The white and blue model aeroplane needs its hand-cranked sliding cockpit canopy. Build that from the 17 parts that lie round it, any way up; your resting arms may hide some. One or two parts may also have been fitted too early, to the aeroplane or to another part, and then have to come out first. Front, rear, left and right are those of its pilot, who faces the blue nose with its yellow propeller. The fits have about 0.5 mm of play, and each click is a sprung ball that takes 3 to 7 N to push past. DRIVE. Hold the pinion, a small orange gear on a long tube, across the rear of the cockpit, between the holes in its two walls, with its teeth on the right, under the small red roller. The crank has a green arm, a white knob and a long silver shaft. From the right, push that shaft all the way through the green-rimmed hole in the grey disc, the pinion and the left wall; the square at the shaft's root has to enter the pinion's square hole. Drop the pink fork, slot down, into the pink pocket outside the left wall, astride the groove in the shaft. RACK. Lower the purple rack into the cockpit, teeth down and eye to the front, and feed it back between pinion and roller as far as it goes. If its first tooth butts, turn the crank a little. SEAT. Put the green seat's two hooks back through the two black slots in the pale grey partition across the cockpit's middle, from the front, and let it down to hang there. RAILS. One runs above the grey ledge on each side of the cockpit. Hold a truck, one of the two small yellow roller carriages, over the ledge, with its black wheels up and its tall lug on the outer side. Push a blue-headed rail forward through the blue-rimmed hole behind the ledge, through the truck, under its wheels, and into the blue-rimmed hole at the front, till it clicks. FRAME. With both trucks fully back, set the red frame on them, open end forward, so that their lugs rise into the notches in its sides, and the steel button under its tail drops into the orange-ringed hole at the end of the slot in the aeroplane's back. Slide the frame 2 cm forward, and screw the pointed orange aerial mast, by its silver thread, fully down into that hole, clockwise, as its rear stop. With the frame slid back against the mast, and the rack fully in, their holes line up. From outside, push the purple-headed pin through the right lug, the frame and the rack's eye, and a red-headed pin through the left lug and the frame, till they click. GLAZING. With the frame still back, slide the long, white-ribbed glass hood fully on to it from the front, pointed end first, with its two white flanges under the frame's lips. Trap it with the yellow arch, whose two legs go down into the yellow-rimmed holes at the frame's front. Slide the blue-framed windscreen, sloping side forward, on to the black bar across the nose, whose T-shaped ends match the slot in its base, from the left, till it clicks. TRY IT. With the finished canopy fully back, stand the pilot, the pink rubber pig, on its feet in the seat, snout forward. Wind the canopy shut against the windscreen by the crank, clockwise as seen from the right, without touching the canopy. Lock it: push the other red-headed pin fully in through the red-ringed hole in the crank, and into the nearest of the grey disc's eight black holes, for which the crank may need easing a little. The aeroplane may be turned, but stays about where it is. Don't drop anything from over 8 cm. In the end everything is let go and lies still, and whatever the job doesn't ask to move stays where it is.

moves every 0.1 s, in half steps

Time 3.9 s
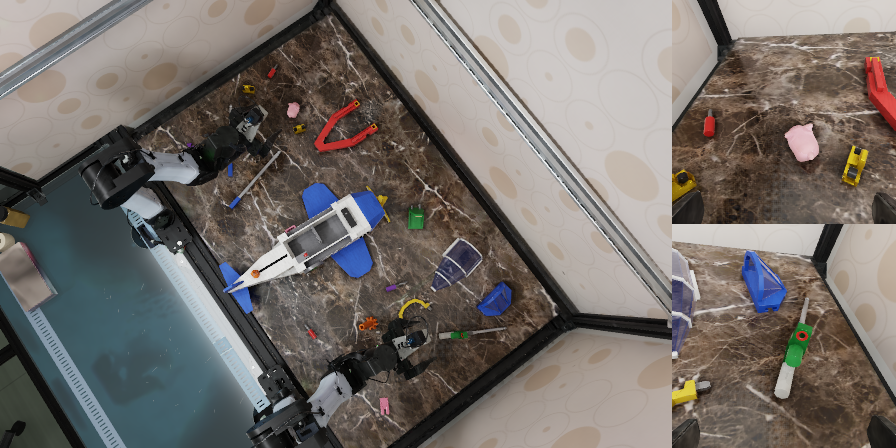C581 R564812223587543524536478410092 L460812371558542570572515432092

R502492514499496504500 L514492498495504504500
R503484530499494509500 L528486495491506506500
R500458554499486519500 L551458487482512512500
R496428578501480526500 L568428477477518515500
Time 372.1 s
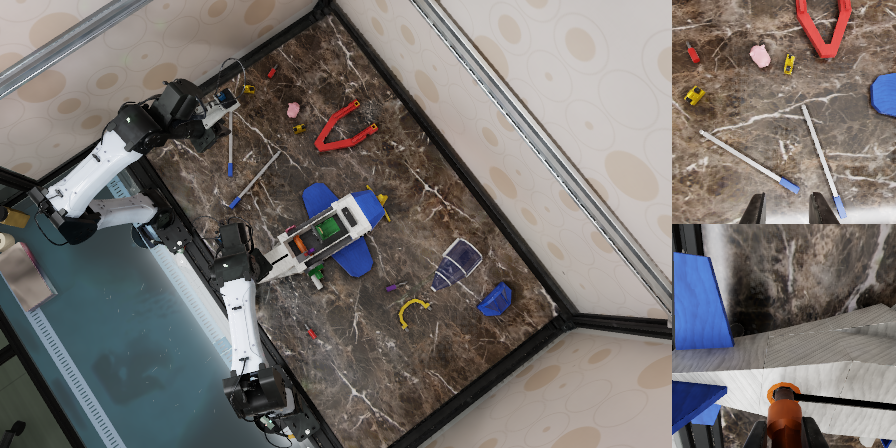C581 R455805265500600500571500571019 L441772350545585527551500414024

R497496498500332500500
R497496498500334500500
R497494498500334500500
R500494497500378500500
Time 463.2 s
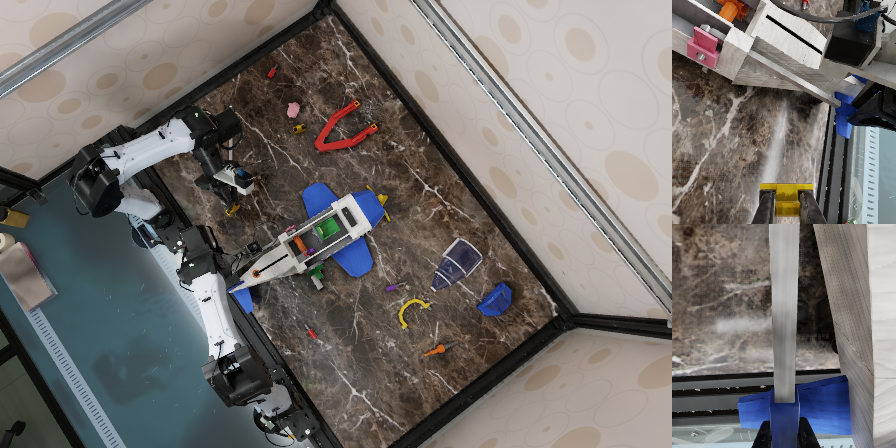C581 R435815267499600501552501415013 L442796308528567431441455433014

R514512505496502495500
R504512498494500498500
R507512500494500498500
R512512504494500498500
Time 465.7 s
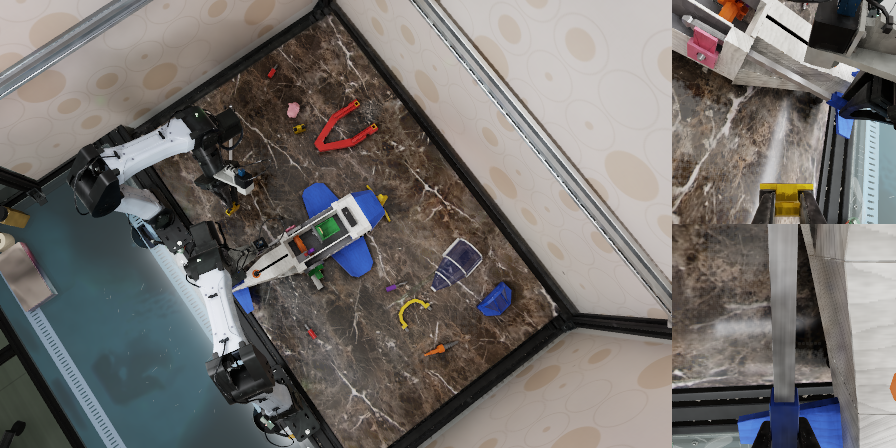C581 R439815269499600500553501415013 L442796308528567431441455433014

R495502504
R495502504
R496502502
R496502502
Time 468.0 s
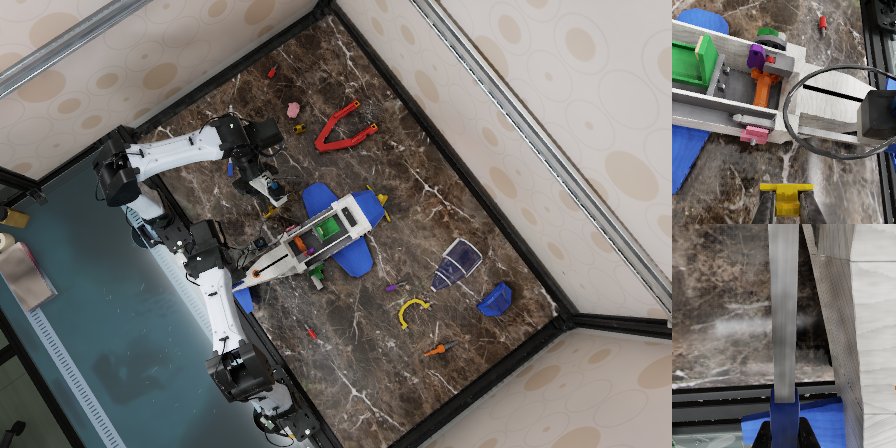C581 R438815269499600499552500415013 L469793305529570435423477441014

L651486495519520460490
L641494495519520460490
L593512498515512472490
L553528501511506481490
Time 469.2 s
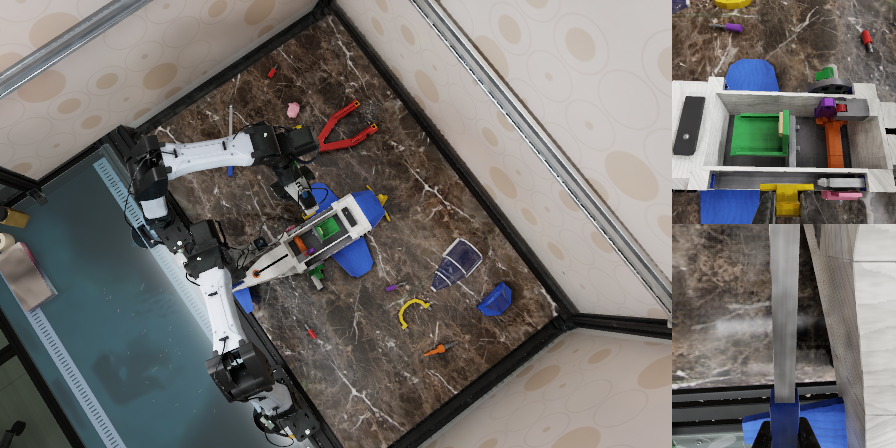C581 R438815270498600500552501414013 L489796304535569437415495448014

L502518501
L502518501
L502516501
L502516501
L502516501
L502516501
L502516501
L502516501
L502514501
L502510501
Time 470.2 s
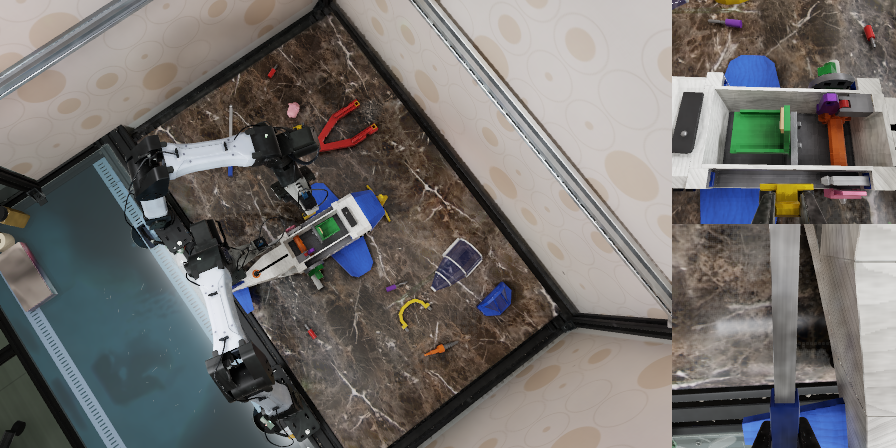C581 R438815270498600500552501414013 L489797304535570438415496448014

L503504500
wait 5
L500500500499498502490
L500502500
L500506500
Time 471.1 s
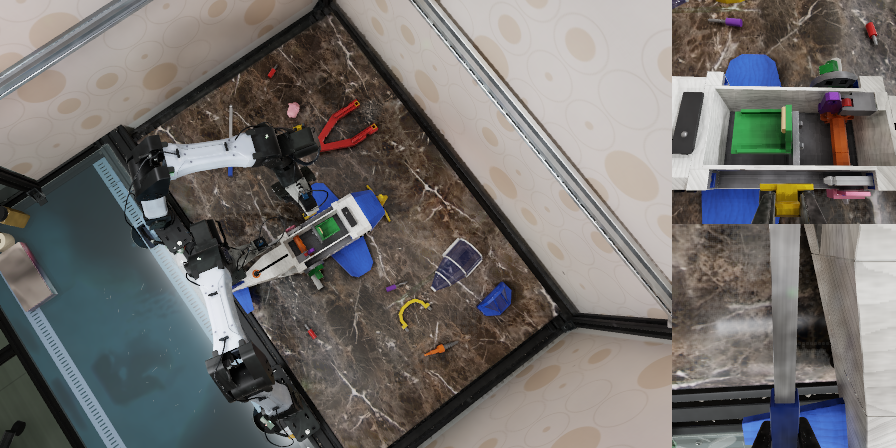C581 R438815270498600500552501414013 L489798304535570438414497449014

L501512498498498499490
L500516497
L502514497
L504512498
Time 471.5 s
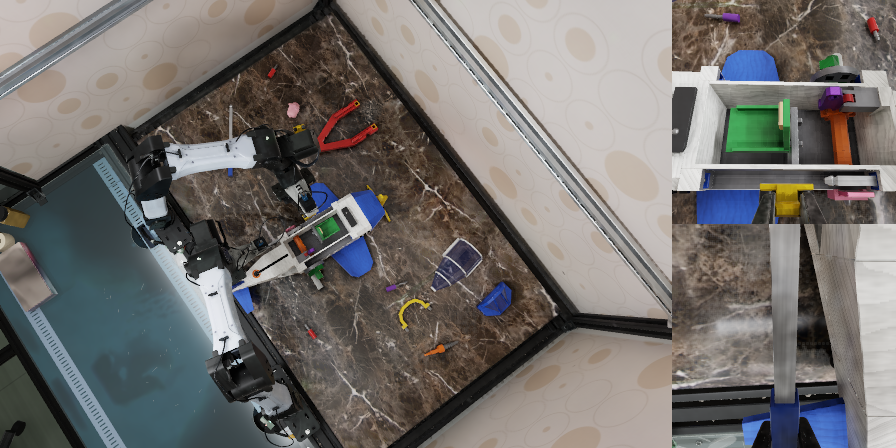C581 R438815270498600500552501414013 L489800304535570438414497449014

L507512497500498497490
L504516498
L504512498
L504512498
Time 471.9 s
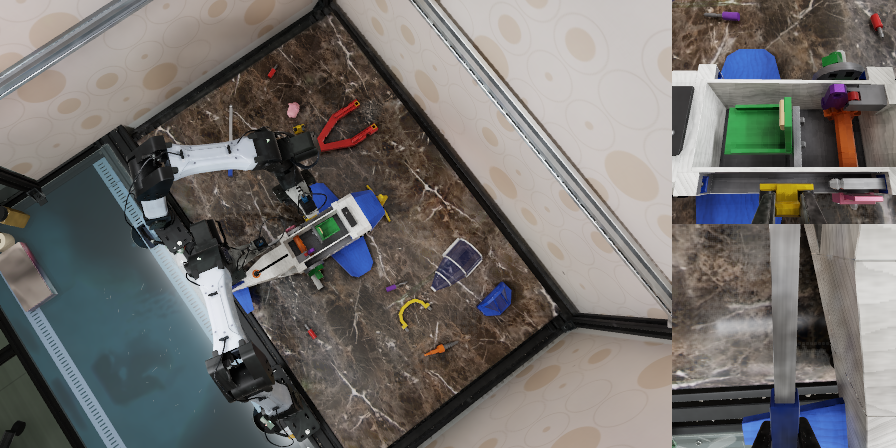C581 R438815270498600500552501414013 L490803304536570438414499449014

L503514500
L503518500
L503514500
L502512497
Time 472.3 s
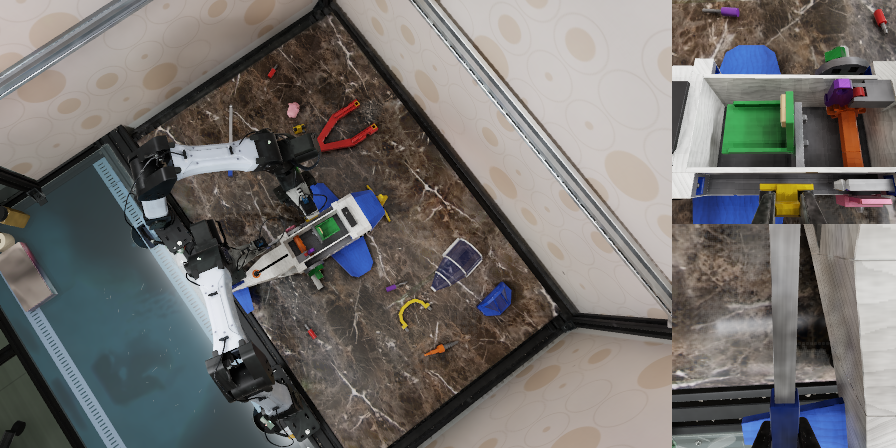C581 R438815270498600500552500414013 L490805303536570438414499449014

L502512494
L500514493
L501510496
L503500500500496497490
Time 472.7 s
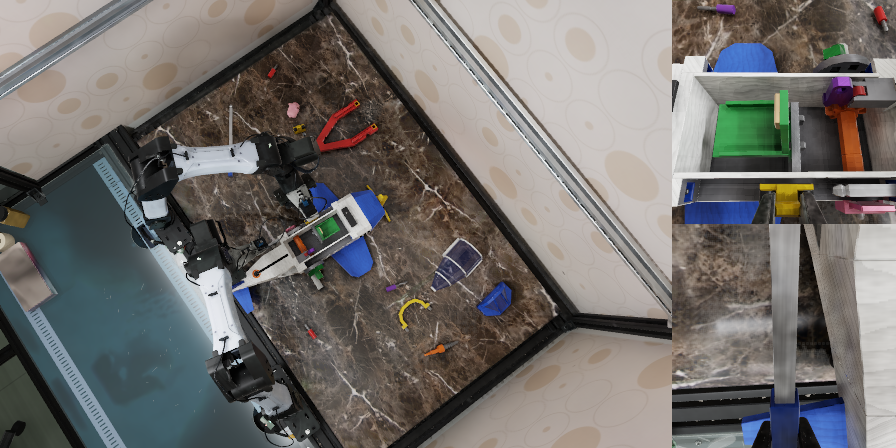C581 R438815270498600500552500414013 L490807302535570438414499449014

L504490501
L503482502501496496490
L503476502501496496490
L500480497501496496490
L497484493501496496490
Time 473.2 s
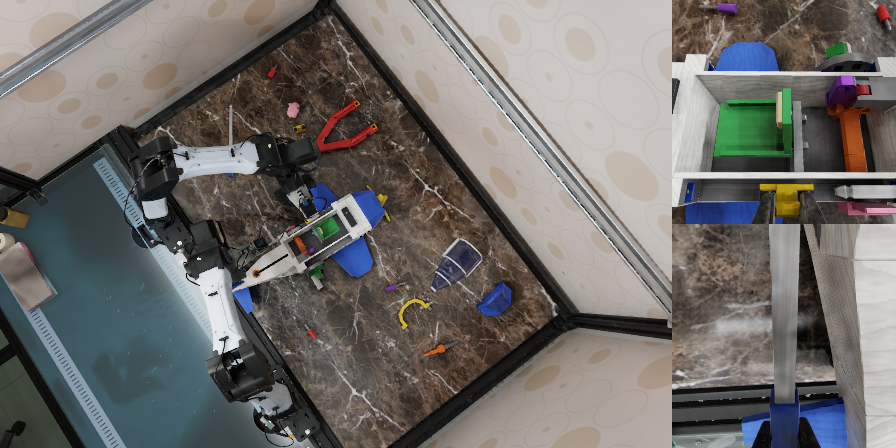C581 R438815270498600500552500414013 L490808302536570438414499449014

L497488490499498494490
L493484490500498493490
L491476491500496493490
L495472494500496493490
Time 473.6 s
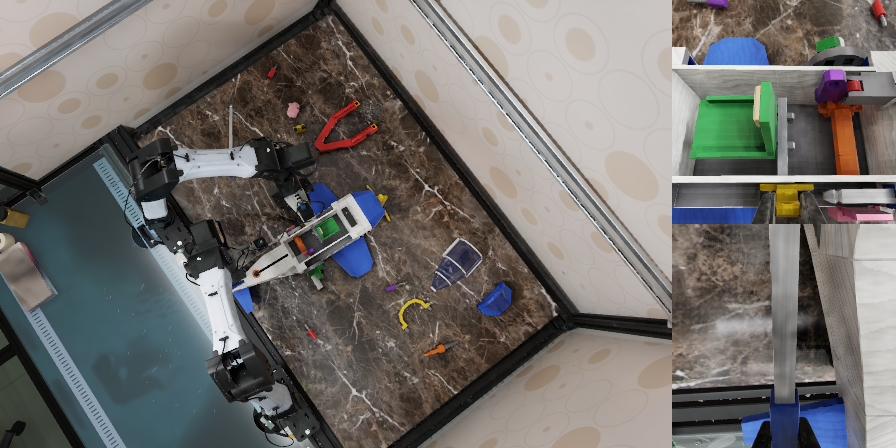C581 R438815269498600500552500414013 L488810300535570438414498449014

L498470496500496493490
L500472497500496493490
L500480497501498496490
L500484497
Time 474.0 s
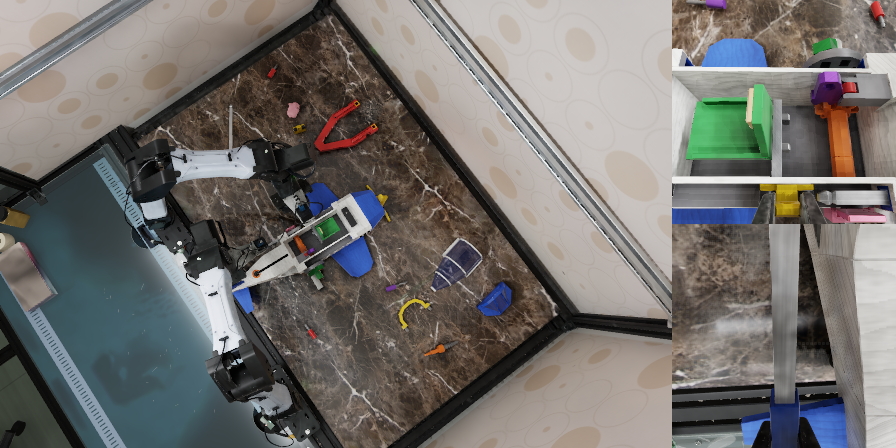C581 R438815269498600499552500414013 L487810300536570438414498449014

L501490498
L500492500500498497490
L501490498
L501488498
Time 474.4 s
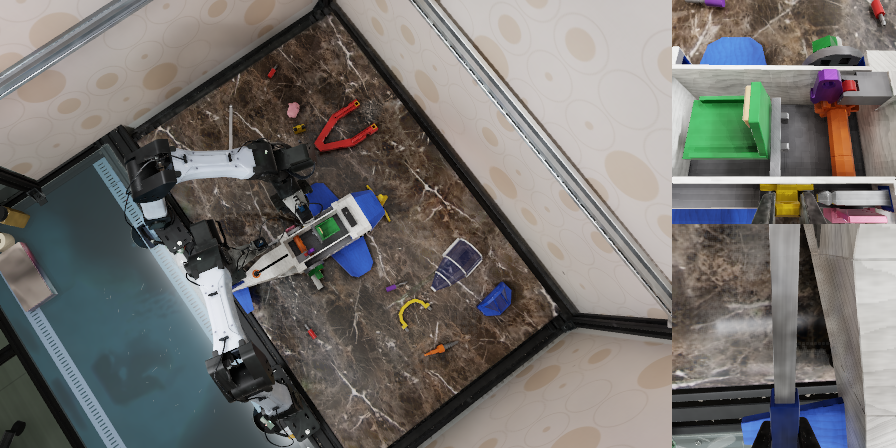C581 R438815269498600499552500414013 L487810300536570438414498449014

L501486498
L501488498
L501486498
L501486498
L501486498
L501488498
L501486498
L500488500
L500486500
L501486498
L501486498
L500486500
L500486500
L500486500
L501486498
L501486498
L500486500
L500486500
L500488500
L500488500
L501486498
L501486498
L503486500
L503486500
L502486501
L500486500
L503486500
L501486498
L500486500
L502482501501502496490
L503476502501502496490
L503476502
L504476501502502494490
L506476502500502493490
L506474502500502493490
L506476502500502493490
L506476502500502493490
L506476502
L504476501
L503476502
L504476501
L506476502
L506476502
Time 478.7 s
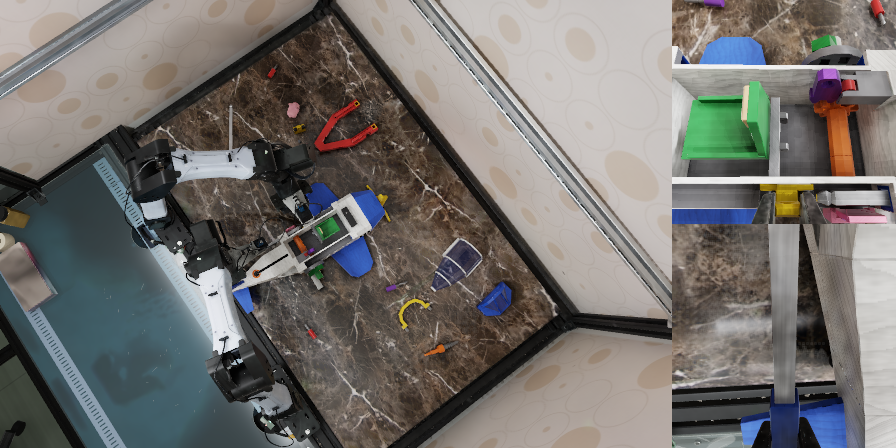C581 R438815269498600499552500414013 L487810300535570438414499449014

L506476502
L506478502
L506478502
L506478502
L504478501
L504478501
L504480501
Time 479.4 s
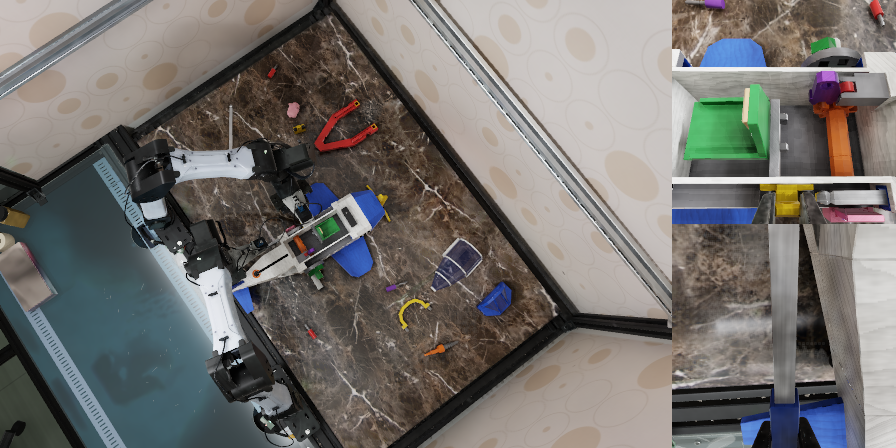C581 R438815269498600499552500414013 L487810300536570438414499449014

L504482501
L504484501
L504486501
L504486501
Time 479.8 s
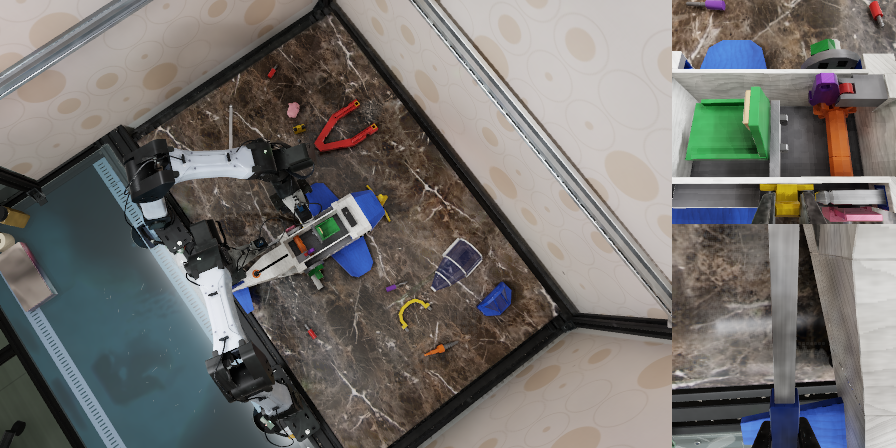C581 R438815269498600499552500414013 L487809300536570438414499449014

L504486501
L504486501
L504488501
L504488501
L504488501
L504490501
L504490501
L504490501
L502494497498500499490
L499498494
L496502492497500500490
L494502491
L491502489
L491504491
L492508494500498500490
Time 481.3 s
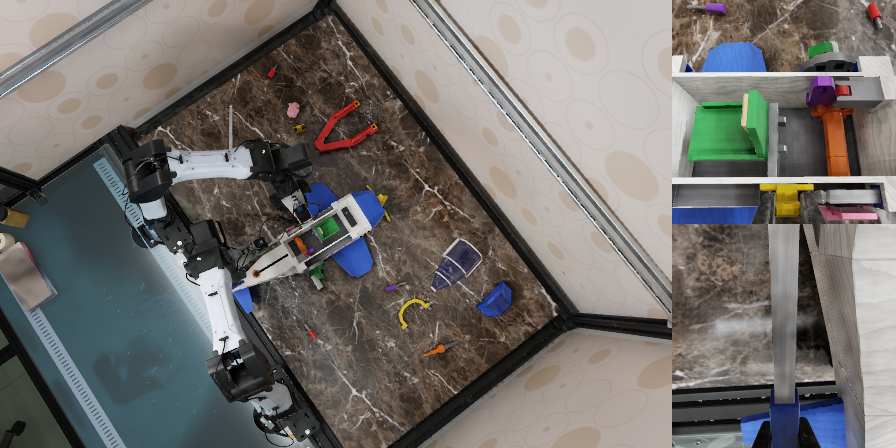C581 R438815269498600499552500414013 L487808300536570438414500449014

L489510492
L484510488
L480510486
L477512484498498506490
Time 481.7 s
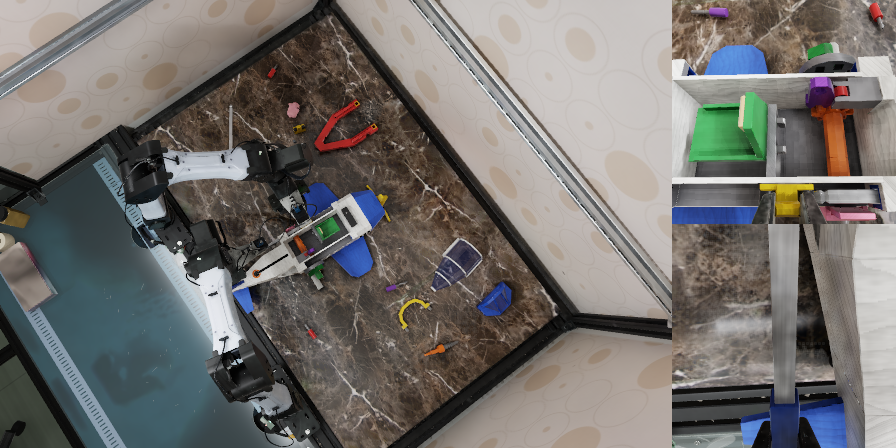C581 R438815269498600499552500414013 L486808299539569439414504449014

L472514480497498508490
L471514479496498509490
L469514478496500509490
L467516477496500512490
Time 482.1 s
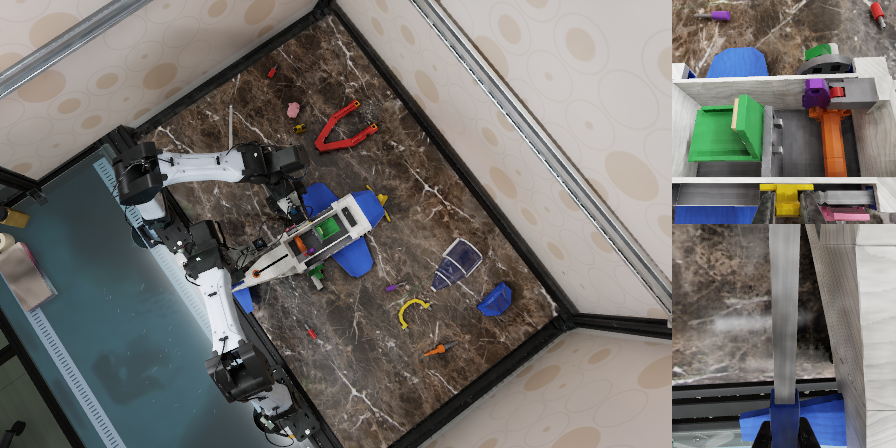C581 R438815269498600499552500415013 L485807299541569441414507449014

R504500505 L500500500500500500490
R504500505 L500500500
R504500505
R504500505 L498502499
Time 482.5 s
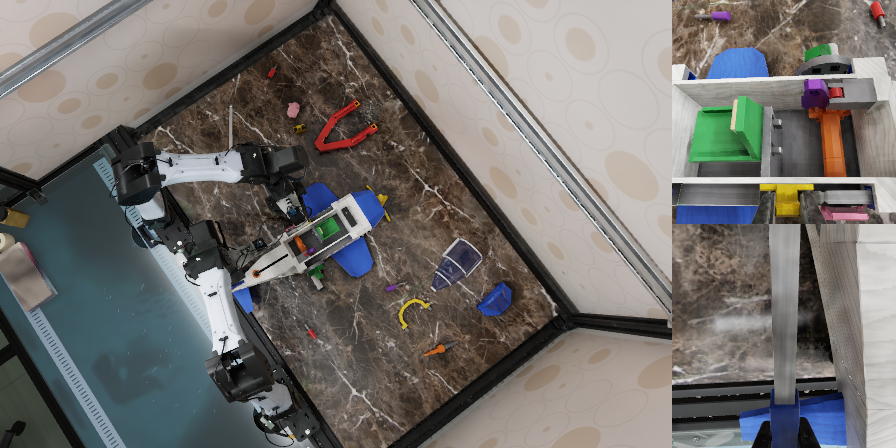C581 R438815269498600499552500415013 L485807299541569441414507449014

R504500505 L497504498
R504500505 L500504500
R504500505 L504504501495502504490
R504500505 L506506502494502505490
R504500505 L508510503494502505490
R504500505 L512516504493502507490
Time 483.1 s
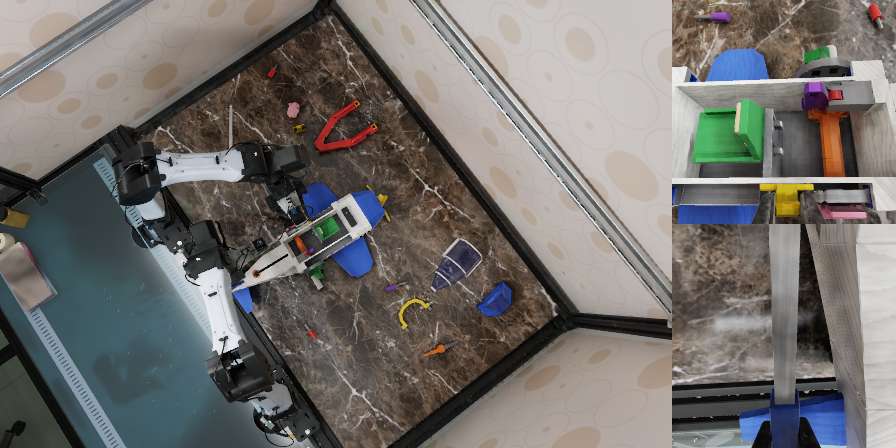C581 R438815269498600499552500415013 L486806299540570441414506449014

R504500505 L518520506491502509490
R502500504 L516520504490502507490
L514520505490502507490
L512520504490502507490
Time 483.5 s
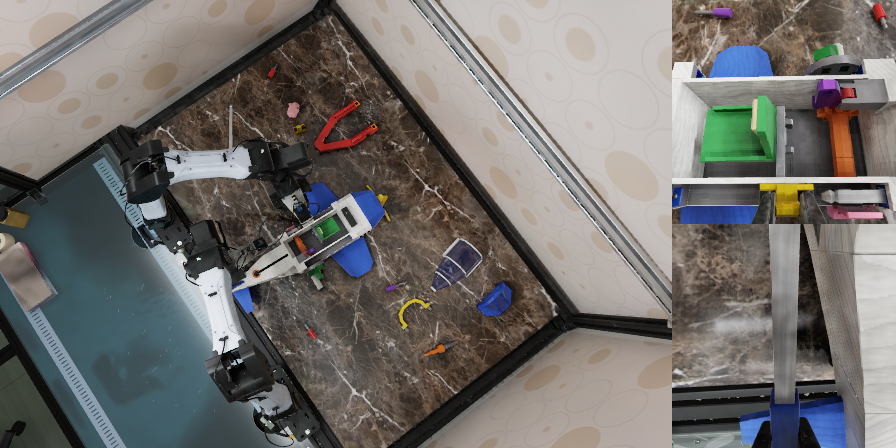C581 R438815269498600499552500415013 L488807300538570440414503449014

L512518504490502507490
L510518503491502506490
L509518501491502506490
L502516497494500505490
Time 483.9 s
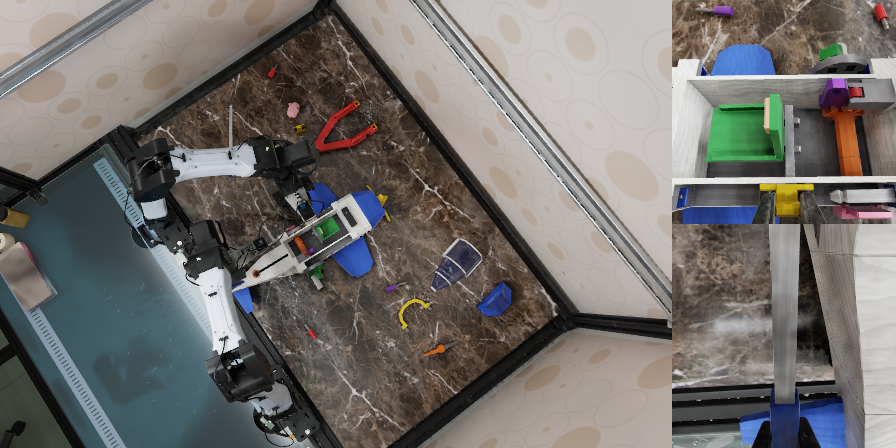C581 R438815269499600499552500415013 L489807301536570439414501450014

L498516496497500505490
L498514496
L498514496
L497516498
L498514499
L498516499
L498514499
L498514499
L498514499
L498516499
L498516499
L498514499
L498514499
L498514496
L498514496
L498514499
L498514499
L498514499
L498514499
L498514499
L498514499
L498514499
L498514499
L498514496
L498514496
L498514499
L495510497
L495504494497500500490
L494504491
L491506491
L487508491
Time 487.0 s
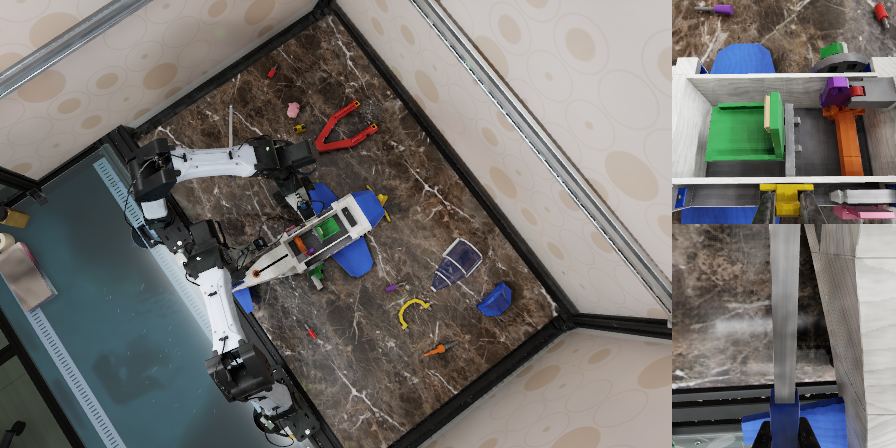C581 R438815269499600499552500415013 L489808301536570439414500450014

L484508488496498502490
L485504487
L491504491
L499506494497498500490
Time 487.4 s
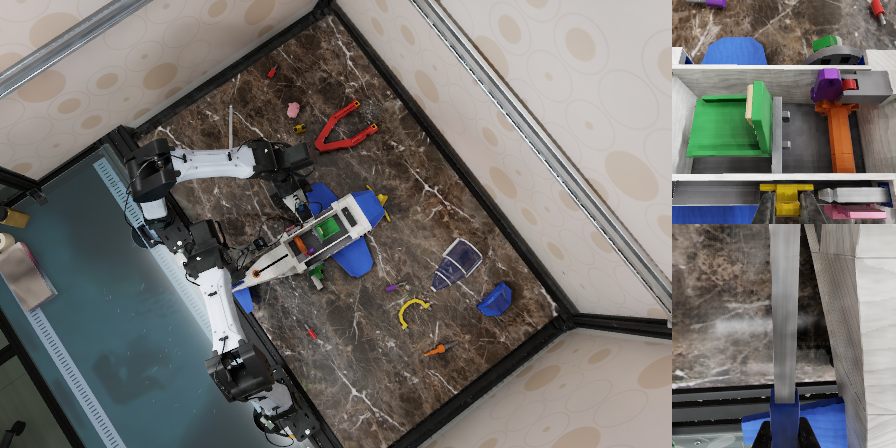C581 R438815269499600499552500415013 L487810300536570438414499449014

L500504497
L498504496
L498504496
L498504496
L498504496
L498504496
L498504496
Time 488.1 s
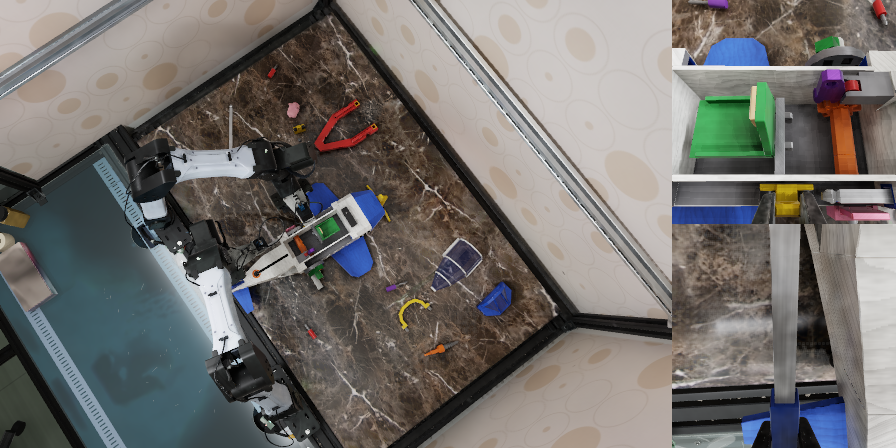C581 R438815269499600499552500415013 L487810300536570438414499449014

L498504496
L495506497
L495506497
L497504498
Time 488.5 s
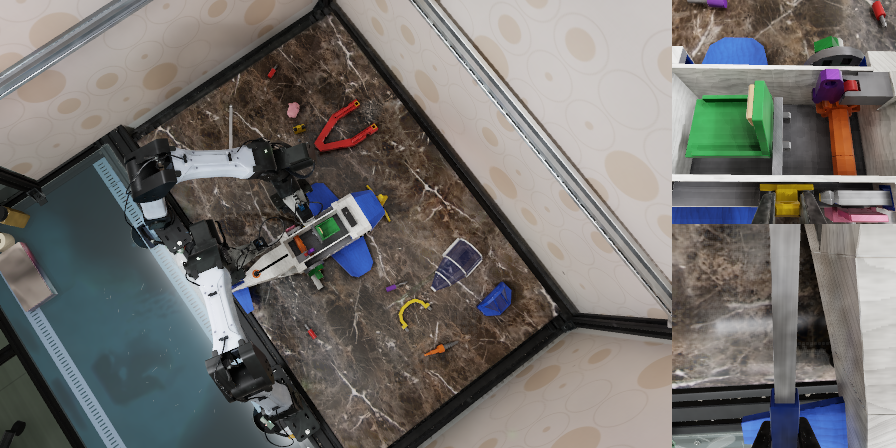C581 R438815269499600499552500415013 L487810300536570438414498448014

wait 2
L498498499
L498494499
L498494499
L498494499
L498496499
L498494499
L498496499
L498494499
L498494499
L498494499
L498494499
L498494499
L498496499
L501494498
L503494500
L503494500
L503494500
L503494500
L503494500
L502494501
L502494501
L503494502
L503494502
L503494502
L504494501
L504494501
L503494502
L503494502
L503494502
L503494502
L504494501
L504494501
L503494502
L505492503501502496490
L508490503502502494490
L508490503502502494490
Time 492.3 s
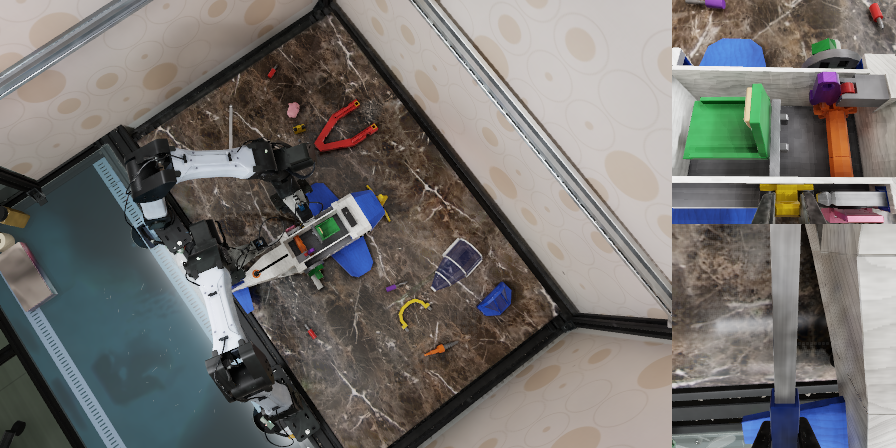C581 R438815269498600499552500415013 L487810300535570437414497449014

L505492503
L505494503
L505494503
L505494503
L505494503
L505494503
L506494502
L504494501
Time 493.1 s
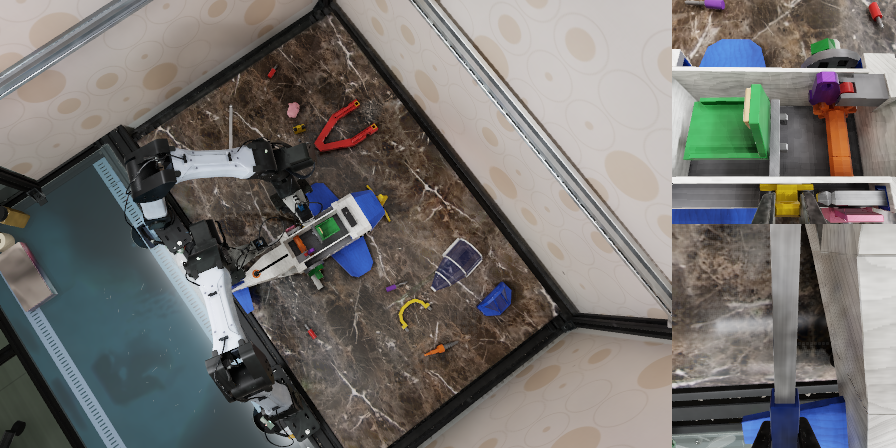C581 R438815269498600499552500415013 L487810300535570437414498449014

L504494501
L506494502
L506494502
L506494502
L506494502
L506494502
L506494502
L504496501
L504496501
L504496501
L503496502
L503496502
L504498501
L504496501
L504496501
L504498501
L501502498501500498490
L498508499502500501490
L497514498
L497514498503498502490
L493514495
L490514493
L484514491
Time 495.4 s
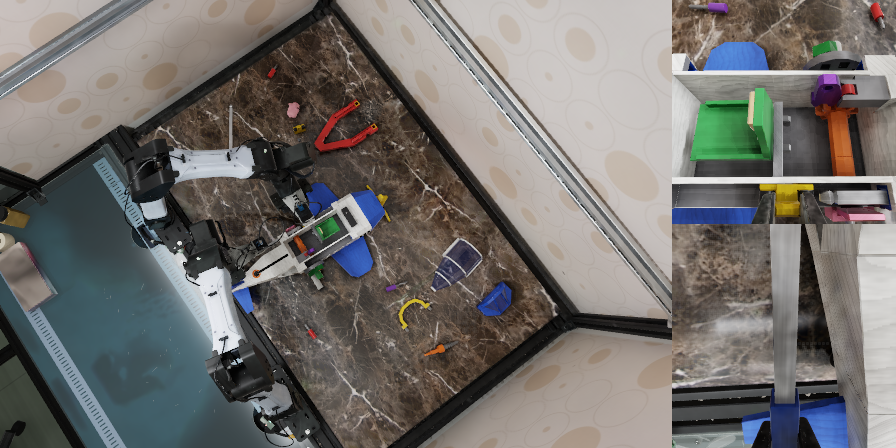C581 R438815269498600499552500415013 L487809300537570438414500449014

L478518486
L474520484
L471522482500498507490
L470524481499498509490
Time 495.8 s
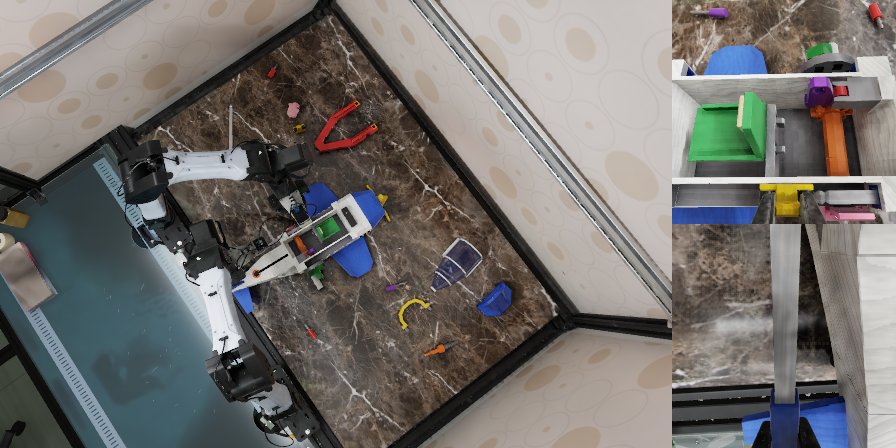C581 R438815269498600499552500415013 L486808299539569439414504449014

L468526479500498510490
L467526481498498513490
L462526478497498515490
L500500500500500500490
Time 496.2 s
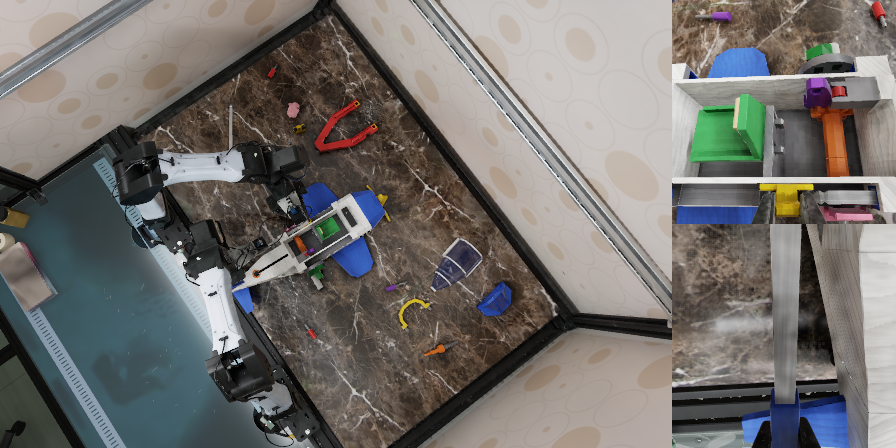C581 R438815269498600499552500415013 L486807299541569440414508449014

L500500500
hold
L497508498
L497508498
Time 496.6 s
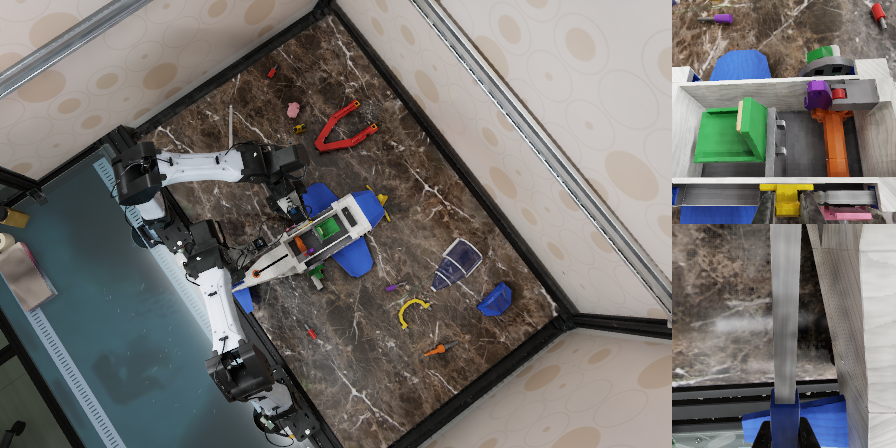C581 R438815269498600499552500415013 L486807299542569441414508449014

L500510500
L503510500495502504490
L506512502494502505490
L508514503494502505490
L510522503493502510490
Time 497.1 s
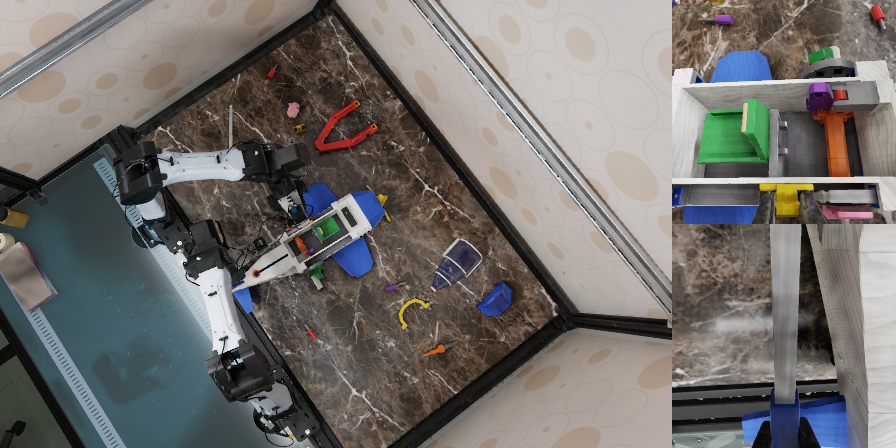C581 R438815269498600499552500415013 L486806299541569440414507450014

L513526502490502510490
L512526501490502510490
L510528500490502510490
L507528500491502513490
